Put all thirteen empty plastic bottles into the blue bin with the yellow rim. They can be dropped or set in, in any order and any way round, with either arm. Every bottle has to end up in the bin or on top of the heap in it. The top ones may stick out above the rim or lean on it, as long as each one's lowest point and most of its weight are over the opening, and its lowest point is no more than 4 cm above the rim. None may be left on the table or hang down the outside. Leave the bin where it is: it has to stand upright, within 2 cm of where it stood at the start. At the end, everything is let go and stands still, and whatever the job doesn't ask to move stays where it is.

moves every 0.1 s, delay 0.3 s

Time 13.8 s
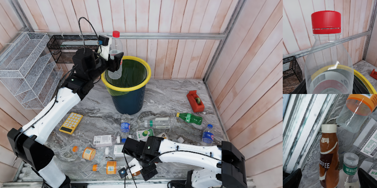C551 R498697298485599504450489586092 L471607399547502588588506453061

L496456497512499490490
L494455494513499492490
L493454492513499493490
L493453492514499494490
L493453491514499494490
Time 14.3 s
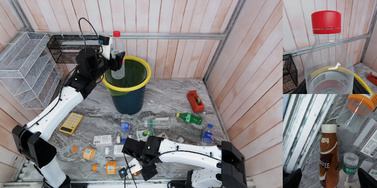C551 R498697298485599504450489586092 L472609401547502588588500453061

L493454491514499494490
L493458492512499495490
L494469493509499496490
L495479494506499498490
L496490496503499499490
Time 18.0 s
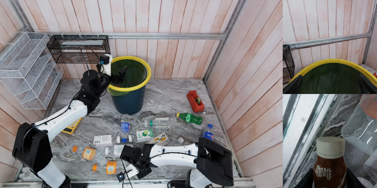C551 R494715298484599505449488585050 L471626399547490588588500453090

R505485498 L493501487
R504470498499503500490 L492497480498500501500
R502456497499504502490 L493489476497501502500
R496445502500507506490 L495489473495501504500
R495444506500509508490 L499499472491502507500
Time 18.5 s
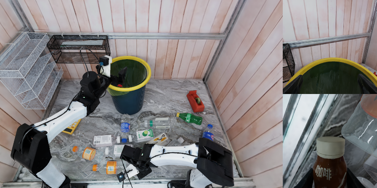C551 R496714298486599504449490585050 L469627397547490588588500453090

R500449511500513508490 L503512471488503511500
R503452515500515509490 L506522471486504513500
R504452519500518511490 L506528471484505515500
R503451522501518514490 L505531470484505516500
R502451524502519516490 L505532469484506517500
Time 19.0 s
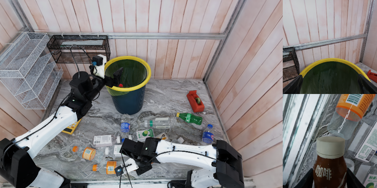C551 R494697301478597507460484590050 L467619385548495587588503452090

R502451525503518517490 L505531467485506517500
R501451525503518518490 L503532467485506517500
R500450527504518519490 L502531467485507517500
R500449527505517520490 L499531469486507516500
R500448527505516521490 L498530469486507516500
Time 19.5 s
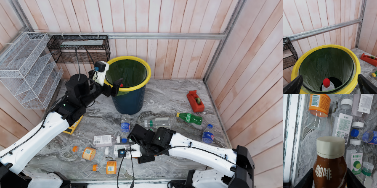C551 R496683310466593517485477596050 L467625374552515584584510446090

R499446527506516521490 L497528469487507515500
R498443528507515522490 L497528469487507514500
R497442529508515522490 L496527470488507513500
R498441529509515522490 L496527471488507512500
R498440529511514522490 L497529471487508511500
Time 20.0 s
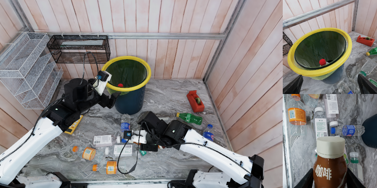C551 R499670321457585529511473596050 L465634364552535578578517440090

R498438529512514522490 L497532471487508511500
R498437531514513522490 L499535471486509511500
R498435532515513522490 L499537470486509512500
R499434533517513521490 L501539470486509512493
R499431533518513521490 L502540470486510512493
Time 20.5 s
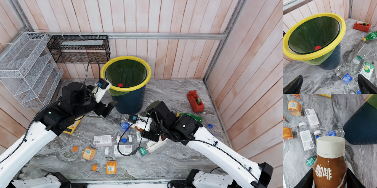C551 R500657330450575543532470590050 L462641356551548571573520434090

R499429534520512521490 L503539470486510512495
R499428534522512521490 L504538470486511512500
R499429534523511521490 L505538469486511512500
R499428533524511521490 L506539469486512513500
R500425534525510521490 L507540470486512514500
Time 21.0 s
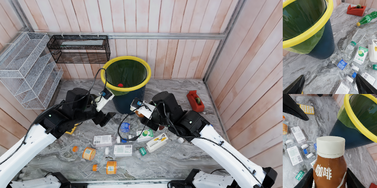C551 R500643341446560559549465580050 L462651348550562561564521426084

R500422533526510522490 L507541471486513515500
R500420533527509523490 L507544472485513516500
R501431523522507519490 L504537478487510513500
R502430523522507519490 L504537478487510513500
R502428524522506520490 L504537477487511514500
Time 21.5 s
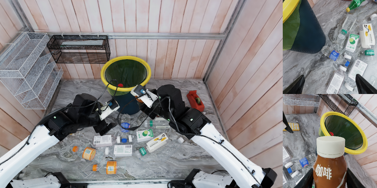C551 R499630352445539574562459567050 L465660339548573549551522417084

R502422529523506522490 L506542474486512516500
R501421531521505523490 L505545473485513518500
R499421530520503524490 L503544474485513518500
R497425531517502524490 L500544475486513519500
R494429531514500524490 L499542475486512519500
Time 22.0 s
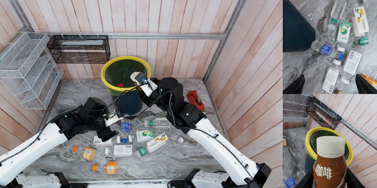C551 R498619363447521582571459557050 L468669334543583536537520409084

R491437532511498525490 L498541475486512518500
R490444532509497525490 L496541476486511518500
R489452532507497525490 L494540478486511518500
R489456532506497524490 L493540477486510518500
R494456518507498520490 L492530480489508514500
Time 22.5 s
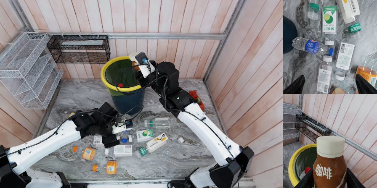C551 R494608379447507584580471553050 L470682329532592521521515403084

R496459515507498519490 L491526481489506513500
R498459512508499519490 L490524482490506512500
R498458515508499519490 L490527481489506513500
R500461510509500515490 L490524482489504512500
R501463507509500514490 L489521482490504511500
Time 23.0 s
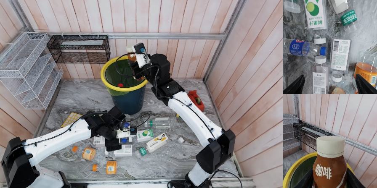C551 R489609392445504584583486555050 L471690326524596513511511401084

R502461505510500513490 L488519482490503511500
R502460505510500513490 L488519482490503511500
R503461505510500512490 L488519482490503511500
R503462504510500511490 L488518482490503510500
R504461503511500511490 L488517482491502510500
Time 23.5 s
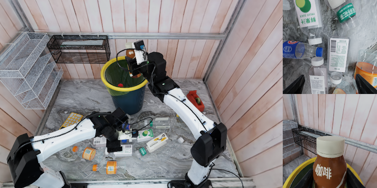C551 R486611397446502584584495554050 L472694325520598509507508401084

R504461503511500511490 L488517482491502510500
R504461503511500511490 L488518482490502510500
R504459500511501510490 L487517483491502510500
R505459498511500509490 L487515484491502510500
R506457495511500509490 L488513484491501509500
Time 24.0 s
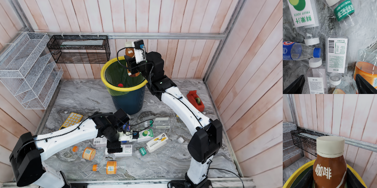C551 R485613401446501584584498554050 L472696325518598508505507400084

R506457495511501508490 L488513484491501509500
R506458495511501508490 L488512484492501509500
R506458495511501508490 L489510486493501508500
R506464495510500507490 L491505489495501505500
R505474496507500505490 L493503493496500503500
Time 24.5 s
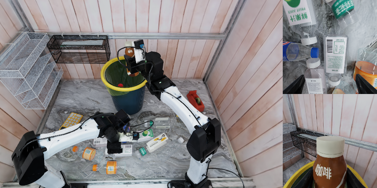C551 R485612401446499584584500554050 L471698323515599504504504400084

R504485497504500503490 L496501495
R503491497 L498501497
R502495497
R501496498
R501497498
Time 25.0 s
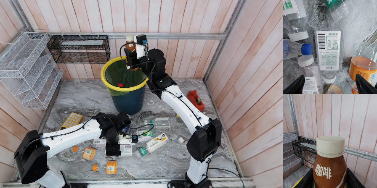C551 R486603401447489584584500554050 L468699321510599500503500400084

R501497498
R501498498
R501498498
R501499498
R501499498
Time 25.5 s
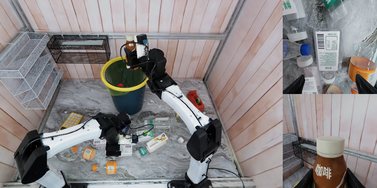C551 R486603401447488584584500554050 L469699320510599500503499400084

R501499498
R501499498
hold
R500502500
R499503501
R499503501
R499503501
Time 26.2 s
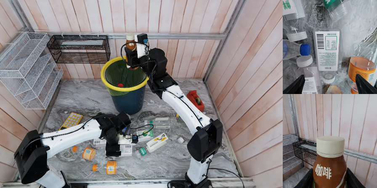C551 R486602400446488584584500554050 L469699320511599500503499400084

R499502501
R499502501
R500501500503501501490 L511508507505499497500
R500499499506500503490 L522517514510498494500
R501499498507500503490 L526518516511498493500
R500509499506500503490 L523524512510499495500
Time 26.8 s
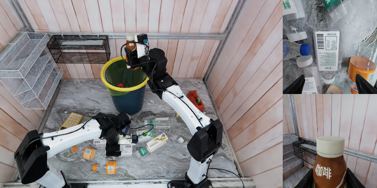C551 R486602400446488584584500554050 L469700320511599500503499400084

R501517498505501502490 L517528508507499497500
R501526498504500502490 L508532503504499500500
R500531499503501501490 L503531501502499502500
R500532499502501501490 L503521503
R501532499502501500490 L503513503503499501500
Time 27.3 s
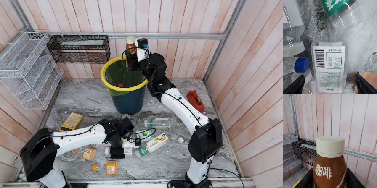C551 R486609400447485583584500554050 L473712321512599503502503400084

R500531499500500499490 L504506504503499500500
R500531499499500499490 L504503504503499500500
R500519499500500499540 L504501504503499500460
R501511499501501500540 L503500503503499500460
R501504499501501500529 L503499503503499500467
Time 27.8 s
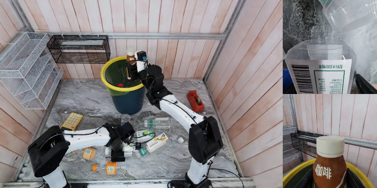C551 R486624401446489584584500554050 L472719320510600502502502400084

R501505500 L503499503503499500474
R500506500 L503500503503499500474
R500506500 L503499503502499500474
R500506499 L502499503
R504504493 L501489502
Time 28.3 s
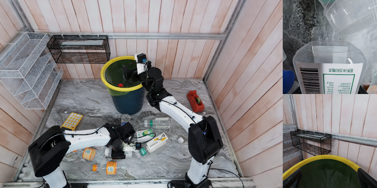C551 R486625401446489584584500554090 L472719320509599503502503400058

R508500487 L502478502
R509492479499499498500 L501464502502498497490
R508485474498499496500 L500452502503497494490
R505488470496498491500 L497444505504494491490
R503499469492497487500 L495442510505491489490
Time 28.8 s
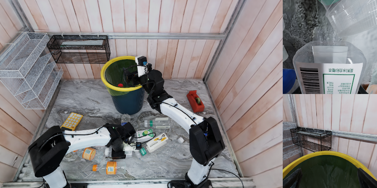C551 R488627397446491584584501554090 L473717321509600504503503400058

R500515470489496482500 L494444514506489488490
R498526471487496479500 L492447516507488487490
R499532472487496477500 L492447516508488485490
R501532471488495476500 L493446517509488484490
R505531471489495476500 L495444519511489483490
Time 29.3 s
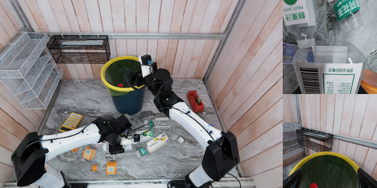C551 R492619385444497583583493556090 L472699324520597512514510401058

R507530471490494477500 L496443520512489482490
R508530472490494478500 L496443520513490481490
R509530472490493478500 L497441521514490480490
R509530472490493479500 L499439522514490480490
R510529471490492480500 L500437523515490479490
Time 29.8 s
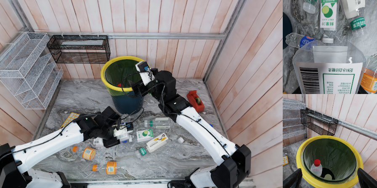C551 R495625374443519580577480560090 L469683330532591527530517406058

R509528469491491482500 L500435523514490480490
R508528468491491483500 L499435523514491480490
R506529466491490484500 L500433524513491480490
R503534464490489483500 L499434523513492480490
R500539463490488483500 L499433523512492481490
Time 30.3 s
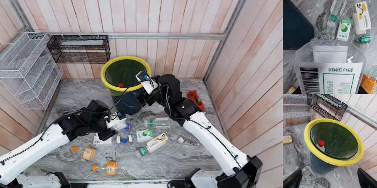C551 R500632364443537574567469567090 L467667336543580542545522413058

R499540463490487482500 L499432522511493481490
R497540464490486482490 L499432523511493481490
R496539465490485481490 L499436524510493481490
R494540465490484481494 L499442525509493482490
R493541465490484480500 L500442526510493482490
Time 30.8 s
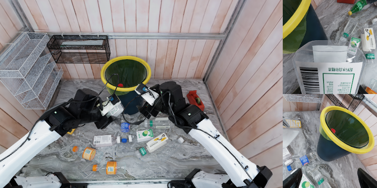C551 R501639351442550564553463576087 L465648345549567556559521422058

R493541467490483480500 L500439526513493482490
R493541469490484479500 L499436526516494481490
R494543473489484478500 L498433527518494480490
R494544476489484477500 L498432528520494480490
R496542479490485478500 L499430529521494480490
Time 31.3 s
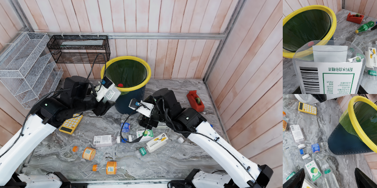C551 R498648340442564550530460586081 L464634354552556565570516430058

R497538479491485479500 L499430530522495480490
R499536480491485480500 L499431534521496480490
R500536481491485480500 L499432536519497481490
R502538481490486480500 L502438539516499482490
R504538480490485480500 L503442540514500482490
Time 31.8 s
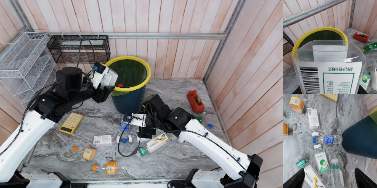C551 R495662333451580534505464593081 L463621365553537576579512440058

R505539480490485481500 L504451540512502483490
R507540479489485481500 L505457540510503483490
R508542478489485480500 L505461539510503484490
R510546476487484480500 L505463538511503484490
R511548475487484479500 L504464538513502485490
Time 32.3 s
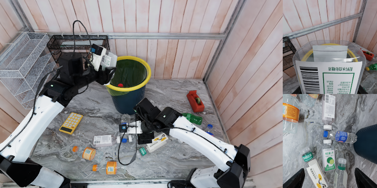C551 R494672328461589522484470594081 L465613384554526580583502444058

R513548475486484479500 L503464538515500486490
R512536478488488484500 L501462524515500489490
R513533479488489485500 L499462522517499491490
R513531480488490486500 L496460520519497493490
R512532479487490485500 L495459522521496493490
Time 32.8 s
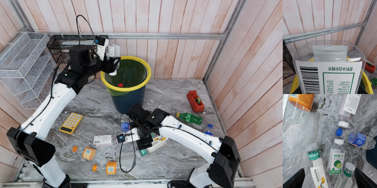C551 R494684324473596510465480592081 L468616402555519581583492445058

R512529479488492486500 L493462516519496494490
R512524479488493487500 L491464514519495495490
R513522480489494488500 L489464512519495495490
R514522481489494488500 L489467512518494496490
R514521481489495488500 L490474512516494496490
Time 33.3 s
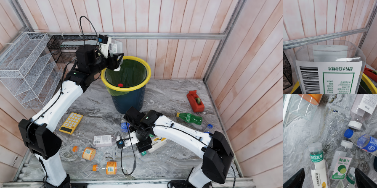C551 R494690323479598505456486589081 L470615409554510583584493446058

R514521481489495489500 L490479511515495497490
R514520481489495489500 L490480510515495498490
R514520481489495489500 L491478509515495498490
R513520481489495489500 L490476509515495498490
R513518481489496489500 L491475505514496498490
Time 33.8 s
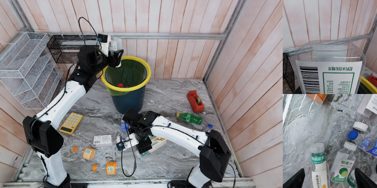C551 R494692322482598503453488587081 L470614413551502586586495450058

R513517482489497490500 L491475502512497498490
R513515482489497490500 L491475500511498499490
R513514483490498491500 L491475499510498499490
R513514483490498491500 L492476499510498499490
R512514483490498491500 L492476499510498499490
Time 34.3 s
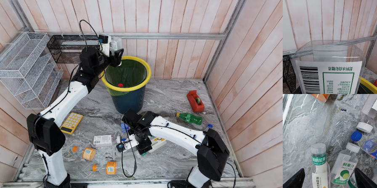C551 R494694322483599502451490586081 L469614416548497588588496452058

R512512484491498491500 L492478499509499499490
R511508487493499493500 L494483498507499499490
R509503491496499495500 L496487498504500499490
R506500495498500497500 L500491497
R504500497 L501495497
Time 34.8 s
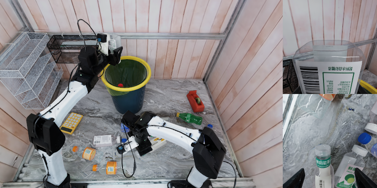C551 R495697319489599495449498586081 L467611417547491588588499453058

L501495497
L501495497
L501495497
L500495497
L500496498
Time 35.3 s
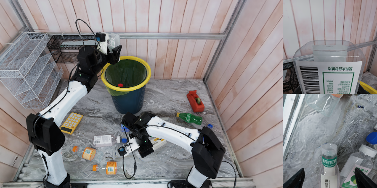C551 R497697317491599493449502586081 L467610417546490588588499453058

L500496498
L500497498
L500498498
hold
hold
R489510506503502505500 L499499498503500499490
